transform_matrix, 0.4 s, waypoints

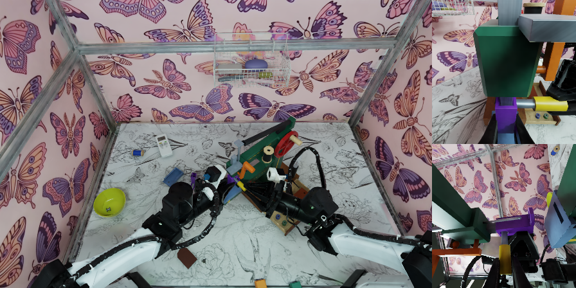R 244 -9 257, 39 92 10, -14 17 -97, 12. L 273 41 237, 63 -76 -15, -77 -64 1, 18. Camera -108 70 880, 64 1 -77, 0 -100 -2
right matrix: 0.911 -0.143 0.388 0.244 -0.363 0.172 0.916 -0.009 -0.198 -0.975 0.104 0.257; gripper: 0.012
left matrix: 0.102 -0.766 0.635 0.273 -0.112 -0.643 -0.758 0.041 0.988 0.006 -0.152 0.237; gripper: 0.018

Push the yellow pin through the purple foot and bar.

right matrix: 0.911 -0.140 0.388 0.253 -0.363 0.175 0.915 -0.002 -0.196 -0.975 0.108 0.258; gripper: 0.000
left gripper: 0.003
